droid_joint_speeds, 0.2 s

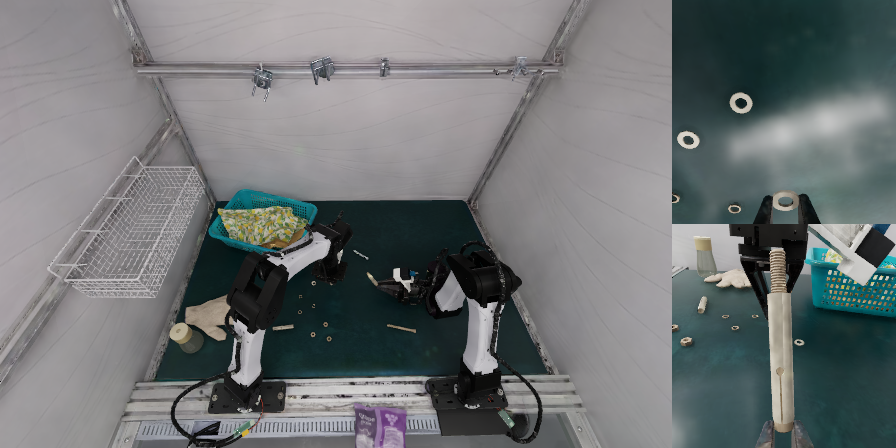R joints 9 123 30 76 -71 -20, 305 -91 58, 16 98 -10, 99 -15 7, 10. L joints -35 115 89 -61 3 -18, 317 69 64, 0 -8 -100, -28 -96 8, 14. Camera -126 68 882, 65 -2 -76, -2 -100 1

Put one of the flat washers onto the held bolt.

[0.00, 0.00, 0.00, 0.00, 0.00, 0.00, 1.00, -0.07, -0.13, 0.40, -0.26, 0.27, -0.01, 1.00]
